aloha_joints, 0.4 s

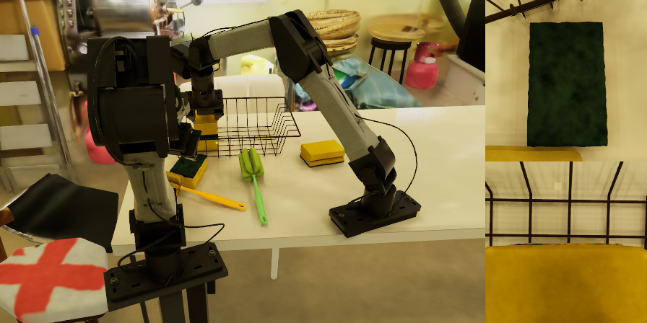R joints 33 134 114 -55 19 47, 460 10 73, 39 -12 -91, -28 -96 2, 54. L joints -11 65 38 -33 13 21, 258 140 104, 43 -31 -85, -59 -81 0, 86. Camera -505 286 557, 79 -32 -53, -37 -93 0
[-0.195, 1.133, 0.660, -0.585, 0.227, 0.373, 0.94, 0.584, 2.333, 1.998, -0.966, 0.325, 0.815, 0.59]

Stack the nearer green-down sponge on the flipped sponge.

[-0.240, 1.240, 0.669, -0.476, 0.204, 0.334, 0.95, 0.585, 2.331, 1.999, -0.967, 0.327, 0.815, 0.93]
